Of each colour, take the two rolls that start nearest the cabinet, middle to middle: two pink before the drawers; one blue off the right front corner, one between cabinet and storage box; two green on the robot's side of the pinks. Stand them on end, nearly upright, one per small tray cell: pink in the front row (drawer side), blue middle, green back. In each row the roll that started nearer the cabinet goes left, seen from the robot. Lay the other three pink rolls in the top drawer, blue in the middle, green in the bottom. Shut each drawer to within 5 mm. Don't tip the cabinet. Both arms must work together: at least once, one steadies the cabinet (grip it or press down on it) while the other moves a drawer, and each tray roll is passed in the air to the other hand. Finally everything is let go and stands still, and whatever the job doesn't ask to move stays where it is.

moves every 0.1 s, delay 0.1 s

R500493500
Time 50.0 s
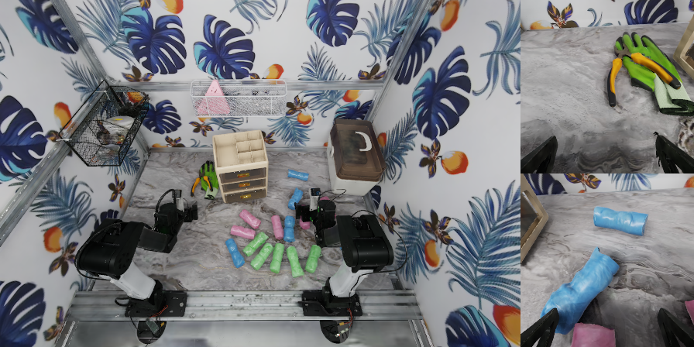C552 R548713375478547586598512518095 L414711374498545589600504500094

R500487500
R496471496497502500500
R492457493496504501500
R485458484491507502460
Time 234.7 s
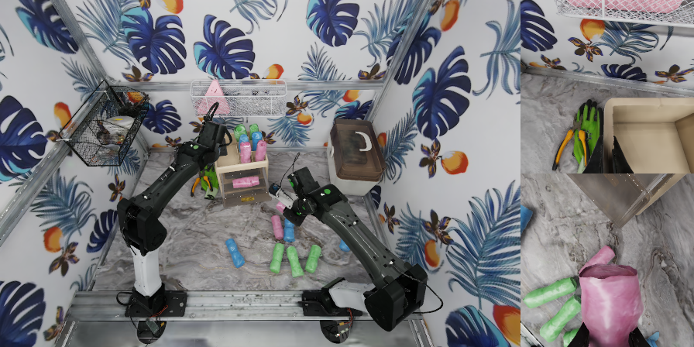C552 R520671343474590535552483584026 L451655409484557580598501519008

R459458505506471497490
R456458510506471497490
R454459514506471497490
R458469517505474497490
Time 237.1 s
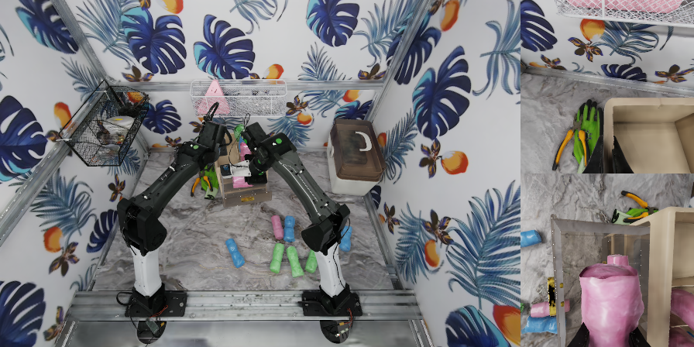C552 R485657366461589524484468593026 L451655409484557580598501519008

R499495499
R499495499
R499495500
R499495499
R499495500
R499495500
R499495500
R499495500
R499495500
R500495500
R500495500
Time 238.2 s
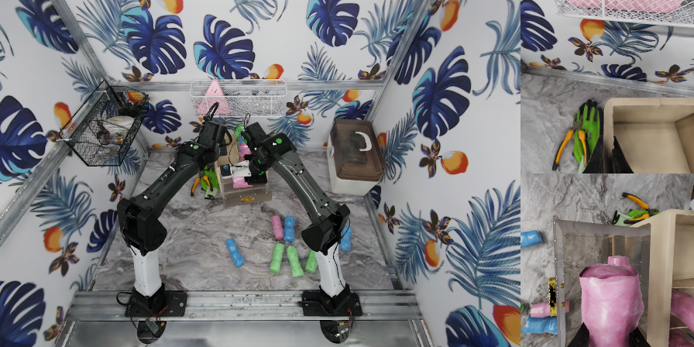C552 R485657365460589523483468593026 L451655409484557580598501519008

R500495500
R500495500
R500495500
R500496500
R500497500
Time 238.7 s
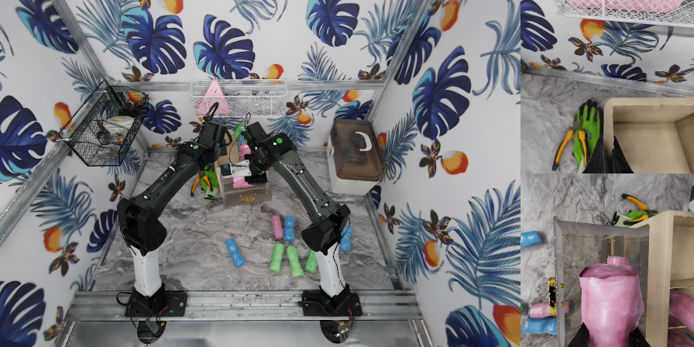C552 R485657366459588523483468593026 L451655409484557580598501519008

R500497500
R500497500
R500497500
R500497500
R501503500499501499490
R501508500498501497490
R502521499495502493490
R503533499493503488490
R504539502492504487490
R504539503492504488490
R503532504494503492490
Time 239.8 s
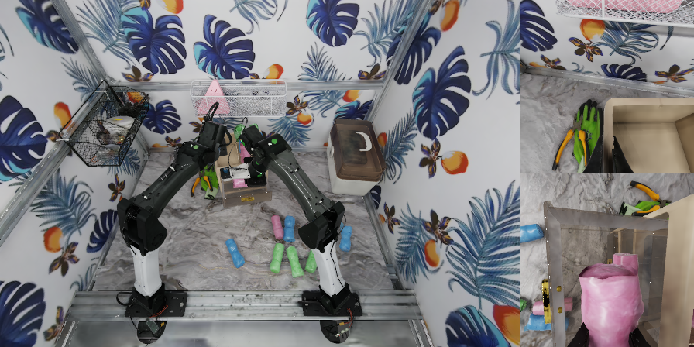C552 R485665367467593518482475595026 L451655409484557580598501519008

R502526504496503495490
R502521508501502497490
R500517513505502498490
R498508518512502500490
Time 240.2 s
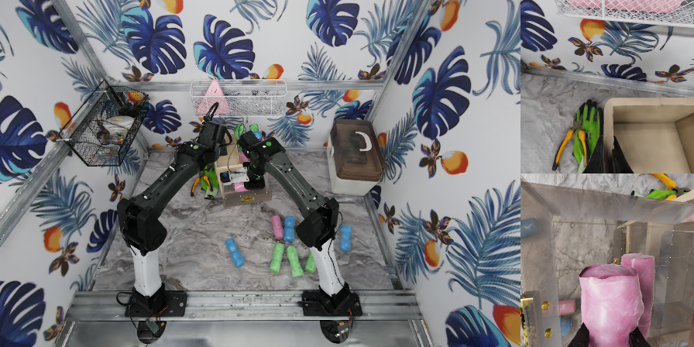C552 R485674368471595515482479596026 L451655409484557580598501519008

R497495522518502502490
R498487521519501503490
R499481520518501504490
R499481515514501503518
